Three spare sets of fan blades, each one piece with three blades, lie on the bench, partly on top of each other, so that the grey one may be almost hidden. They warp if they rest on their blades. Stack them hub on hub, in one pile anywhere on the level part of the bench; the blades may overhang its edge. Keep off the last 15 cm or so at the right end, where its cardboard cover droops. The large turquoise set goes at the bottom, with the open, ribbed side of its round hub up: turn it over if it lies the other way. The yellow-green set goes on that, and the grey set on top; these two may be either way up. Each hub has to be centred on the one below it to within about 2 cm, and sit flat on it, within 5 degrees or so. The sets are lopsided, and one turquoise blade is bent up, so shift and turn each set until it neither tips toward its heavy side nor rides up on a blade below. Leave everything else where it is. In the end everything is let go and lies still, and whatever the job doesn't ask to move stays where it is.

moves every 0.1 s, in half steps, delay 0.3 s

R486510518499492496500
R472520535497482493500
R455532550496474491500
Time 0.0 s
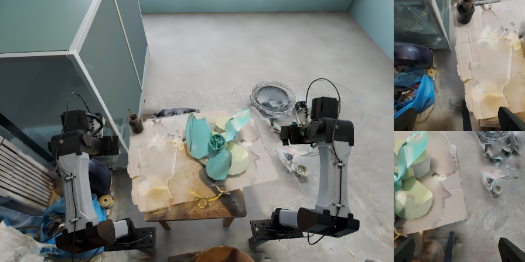C555 R590668358500587549600497504092 L412671351497588547600501505093

R448540555495470487500
R452536547497474487500
R450534543499474485500
R445534540499472485500
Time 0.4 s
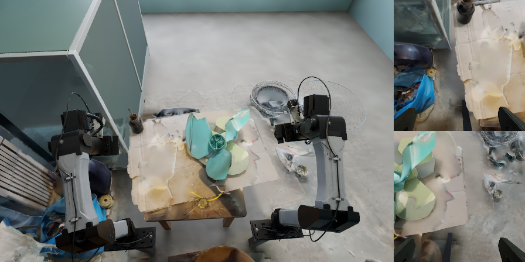C555 R583672365497588548599495516092 L412671351497588547600501505093

R438540543497470485500
R460530529497480487500
R456532526498480487500
R448530526501478486500
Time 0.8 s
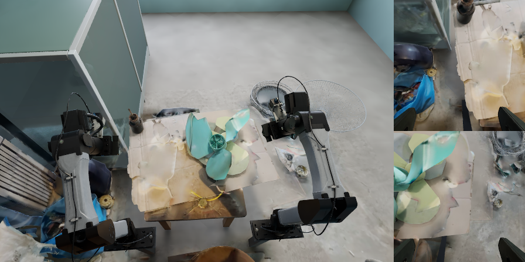C555 R574678372495588547595489530092 L412671351497588547600501505093

R432538531499472485500
R451534523498478487500
R451536519498480487500
R443534517500478488500
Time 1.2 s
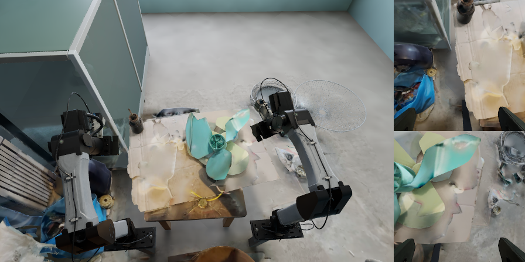C555 R565682376494589546590485542092 L412671351497588547600501505093

R429542520501472486500
R448536514500480488500
R449536510500480488500
R441536508503478486500
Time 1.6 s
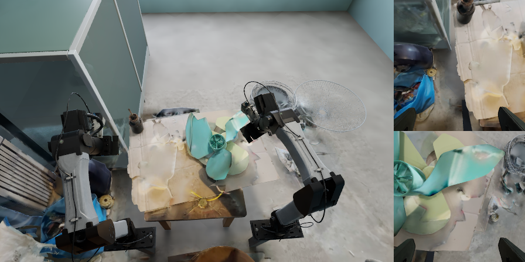C555 R555688380493589545583481552092 L412671351497588547600501505093

R427544510501474486500
R446538505498480487500
R449540502500482488500
R443538501504480489500
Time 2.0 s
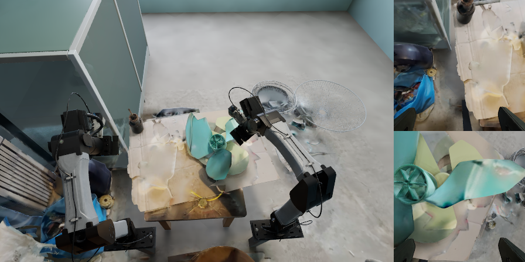C555 R545693381492589545575476562092 L412671351497588547600501505093

R433544499502476488500
R447540498500480488500
R459538500500484488500
R467532501502488490500
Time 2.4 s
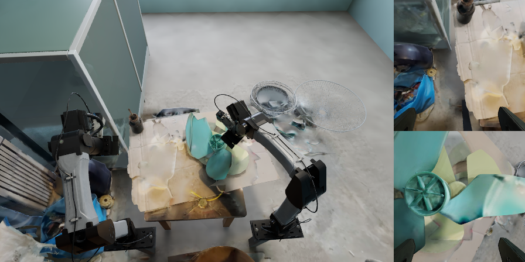C555 R537698381491589545568473568092 L412671351497588547600501505093

R469530502502488492500
R474530499502490492500
R478524500501492494500
R480522500501492494500
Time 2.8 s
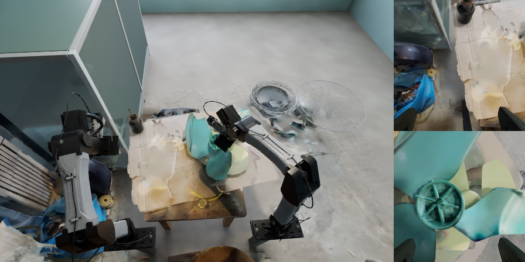C555 R529704381491589544561470574092 L412671351497588547600501505093

R482520500501492494500
R482522500501492494500
R482522500501492494500
R482520500501494494500
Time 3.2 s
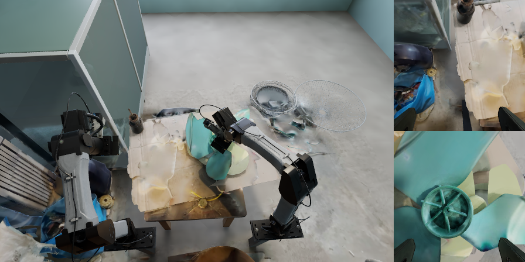C555 R527706381490589544559469575092 L412671351497588547600501505093

R488514500501496496500
R490512500
R494508501
R494508501
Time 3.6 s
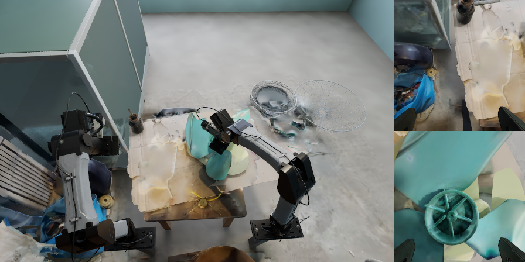C555 R525708381490589544556468576092 L412671351497588547600501505093

R494508501
R494508501
R494508501
R494508501
R496508499
R498506500
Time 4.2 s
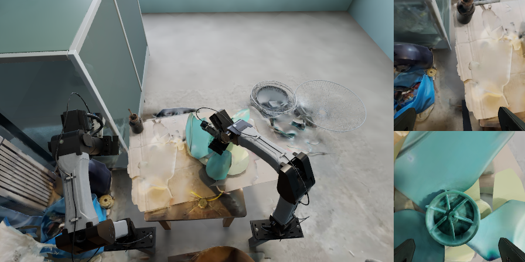C555 R524709381490589544556468576092 L412671351497588547600501505093

hold
hold
hold
R495514505498500500500
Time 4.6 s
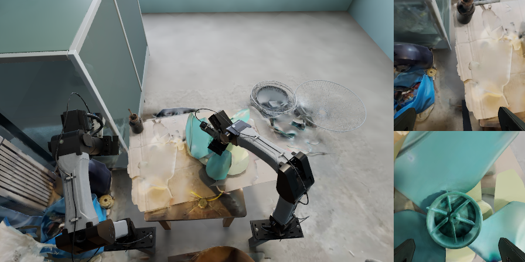C555 R524710381491589544555467577092 L412671351497588547600501505093

R490526508
R493524505
R495524503496500501500
R495520505
R494522509
R497518504
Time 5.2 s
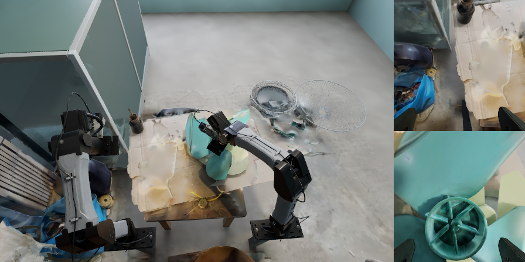C555 R523713382491590544555468577092 L412671351497588547600501505093

R499516504
R499512506
R499516506
R499518506
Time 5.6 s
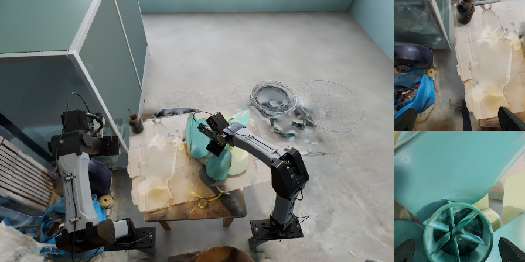C555 R522716383492590543555468577092 L412671351497588547600501505093

R501518506
R501512504
R502506500
hold
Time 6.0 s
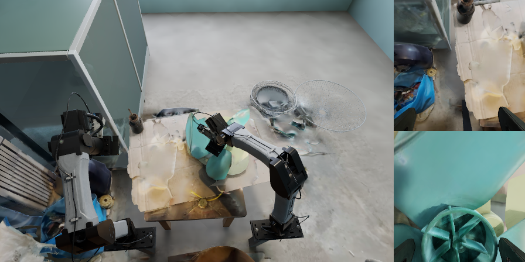C555 R521719384491590544555468577092 L412671351497588547600501505093

hold
hold
R502500500497500504460
R500500500497500504460
R500500500497500504460
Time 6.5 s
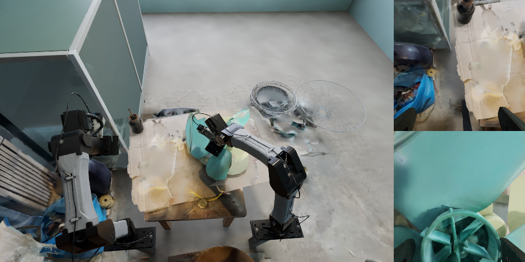C555 R521720384492590543555468577092 L412671351497588547600501505093

R502498500498500502460
R502498500498500502460
R502482502
R502466502
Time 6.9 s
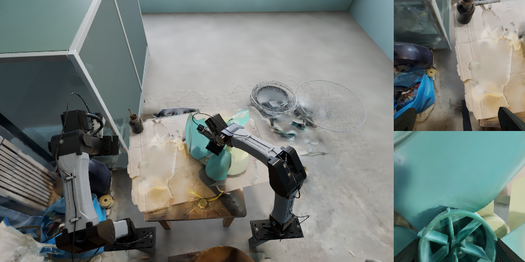C555 R521720384491590543554468578078 L412671351497588547600501505093

R499444504
R495426513503502505490
R480404520508500510490
R469394522508496512490
R442416515505488513490
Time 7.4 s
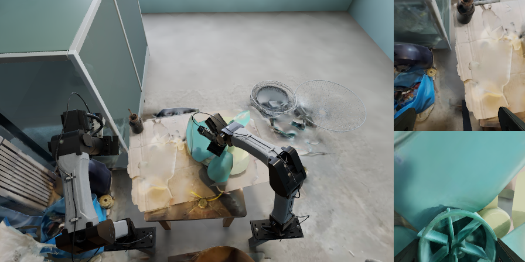C555 R523718381494592538553471580078 L412671351497588547600501505093

R419442508501482515490
R405464497497476514490
R399476486495474513490
R397476483497474516490
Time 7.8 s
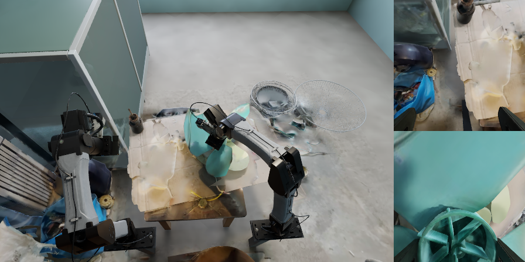C555 R518707384490592539551472581078 L412671351497588547600501505093

R400476482497474516490
R423474486499480514490
R426478483497480514490
R421480478497478514490
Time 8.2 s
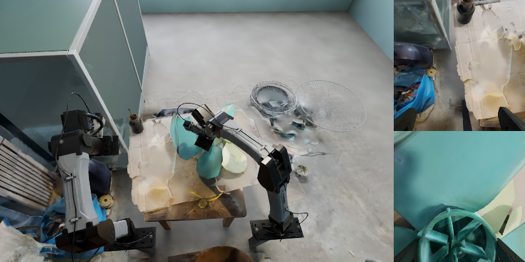C555 R505709381484593532542477588078 L412671351497588547600501505093

R407482473497474516490
R424482474497478514490
R426484471495480513490
R425484468495480513490
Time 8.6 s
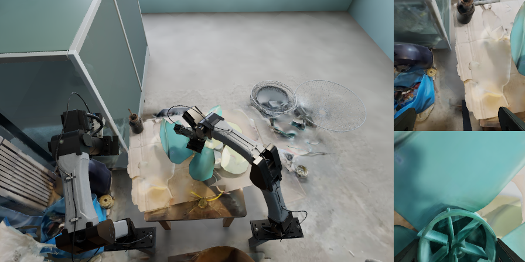C555 R494711379478594527533481592078 L412671351497588547600501505093

R411488464495476515490
R427486467495480513490
R430488461493478513490
R431488459493478513490
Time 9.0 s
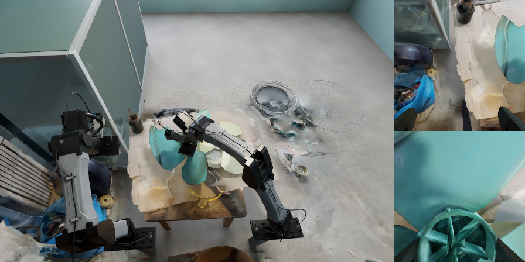C555 R481714373472594520522486596078 L412671351497588547600501505093

R419490455495476515490
R433488460495480515490
R436492454493480515490
R433492456493480515490
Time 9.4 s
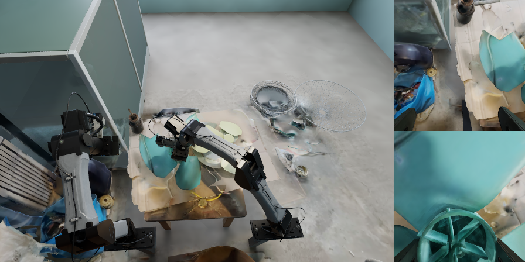C555 R472718368469594514512490599078 L412671351497588547600501505093

R428494455495478515490
R435492456495480515490
R449496461495484513490
R458494473497488514490
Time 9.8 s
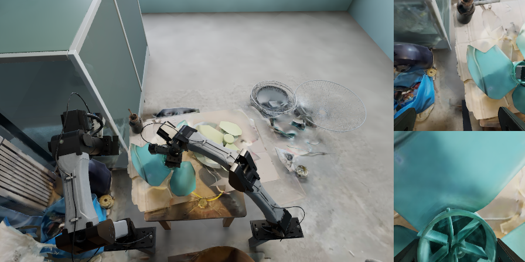C555 R463722361466594507503494600078 L412671351497588547600501505093

R467494483497492514490
R475500481496492509490
R482508478495492505490
R482510478495492505490
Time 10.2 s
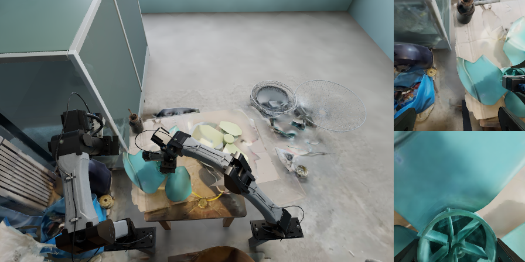C555 R458725357463593503497495600078 L412671351497588547600501505093

R482510478495494505490
R484508478495494505490
R486508481495494505490
R486504481495494505490
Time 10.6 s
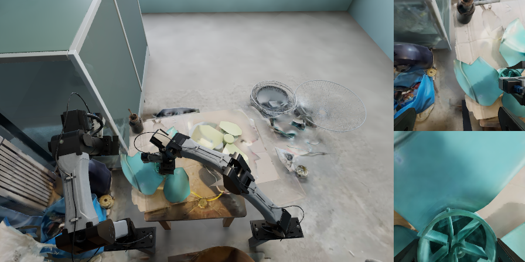C555 R456727356461592502495495600078 L412671351497588547600501505093

R487500483495494505490
R489496485495496505490
R489492485495496505490
R489492485495496505490
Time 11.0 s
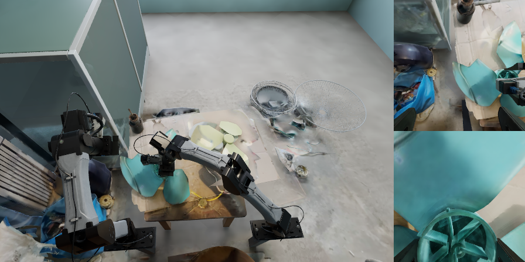C555 R455730355461592501494496600078 L412671351497588547600501505093

R490492488497496504490
R490490488497496504490
R490490488497498504490
R490488488497498505490
R490488490497498505490
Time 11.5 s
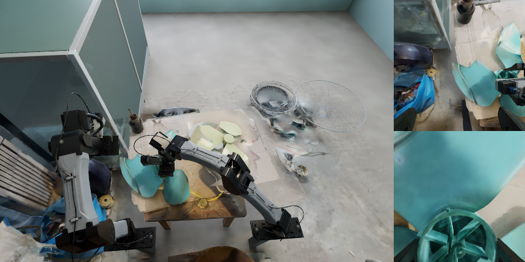C555 R455730354461592501493497600078 L412671351497588547600501505093

R490488490497498504490
R490484490497498505490
R490484490497498505490
R490484490497498505490
R490484490497498505490
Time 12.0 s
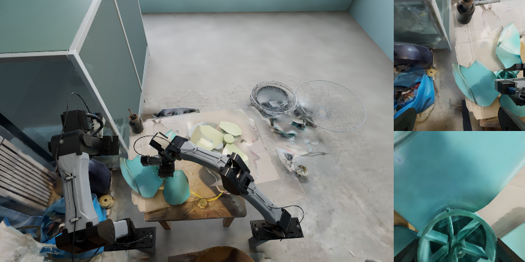C555 R455731354461592500493497600078 L412671351497588547600501505093

R490484490497498505490
R490484490497498505490
R489484492
R491486494
R493486496
R494486499
R494486501
R496486501
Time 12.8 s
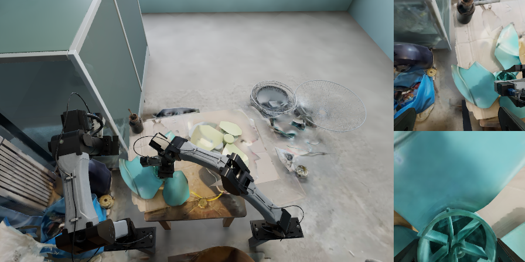C555 R455731353460592499492498600078 L412671351497588547600501505093

R494486501
R496486501
R496486501
R496492501
R496498501
R496500501
R498508498500500500490
R500512498
R500512498
R500518498
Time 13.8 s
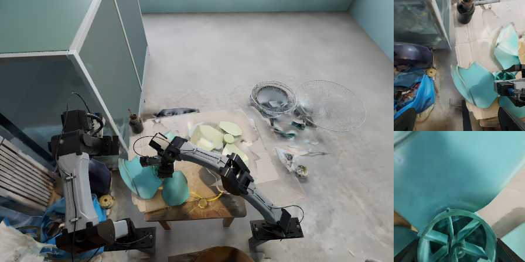C555 R454731353459591499492498600078 L412671351497588547600501505093

R500520498
R500520498
R503522496
R500500500500500500490
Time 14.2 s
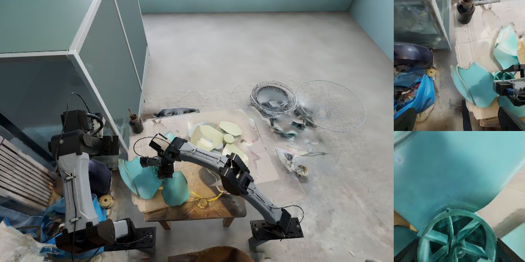C555 R454732353459591499492497600078 L412671351497588547600501505093

R500500500
hold
hold
R500500502500500500515
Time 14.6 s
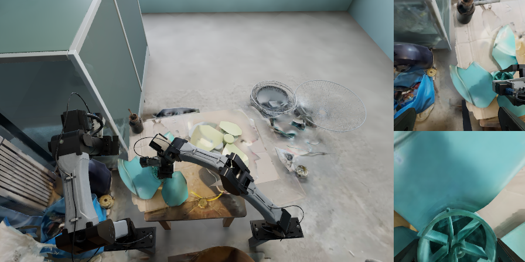C555 R453732353458591498492498600078 L412671351497588547600501505093

R500500502500500500515
R500500502500500500513
hold
hold
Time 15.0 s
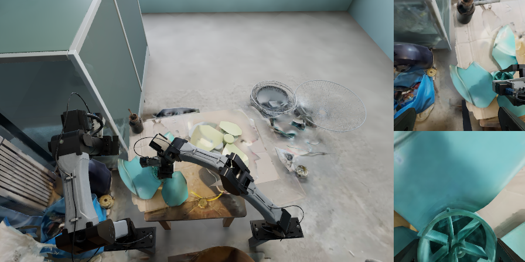C555 R453732353457590498492498600091 L412671351497588547600501505093

hold
R506486501
R514472503
R520454504
R521434508
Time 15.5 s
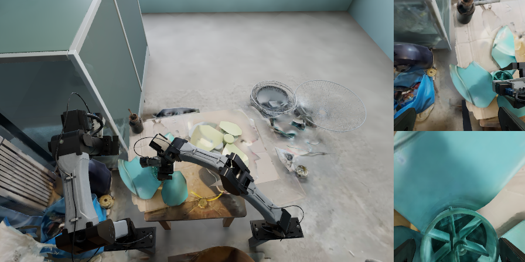C555 R453732353458591498492498600091 L412671351497588547600501505093

R525410515505504507500
R528388522506506509500
R537388548507516514500
R545396568509524518500
